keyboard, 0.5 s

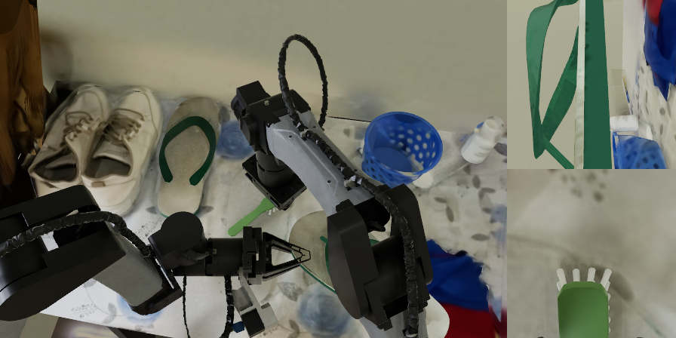R 41 768 410, 6 100 4, 65 -1 -76, 49. L 73 688 263, 100 -1 0, 1 100 9, 10. Camera 799, 0 85 52, 100 0 0

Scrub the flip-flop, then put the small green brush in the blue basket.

R> f2 w1 x1 L> x10
